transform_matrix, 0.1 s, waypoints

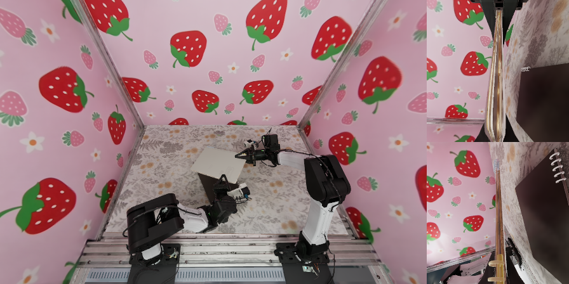R 401 -65 128, 4 98 -21, -18 -20 -96, 8. L 279 14 133, 98 -12 -14, -16 -21 -97, 9. Camera -51 64 799, 64 0 -77, -1 -100 0
right matrix: 0.983 -0.178 0.035 0.401 -0.072 -0.204 0.976 -0.065 -0.167 -0.963 -0.214 0.128; gripper: 0.008
left matrix: -0.088 -0.159 0.983 0.279 -0.971 -0.208 -0.121 0.014 0.223 -0.965 -0.136 0.133; gripper: 0.009

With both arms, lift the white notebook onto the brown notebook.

right matrix: 0.985 -0.174 0.007 0.397 -0.042 -0.196 0.980 -0.061 -0.169 -0.965 -0.200 0.126; gripper: 0.000
left matrix: -0.099 -0.169 0.981 0.280 -0.978 -0.168 -0.127 0.017 0.186 -0.971 -0.149 0.129; gripper: 0.003
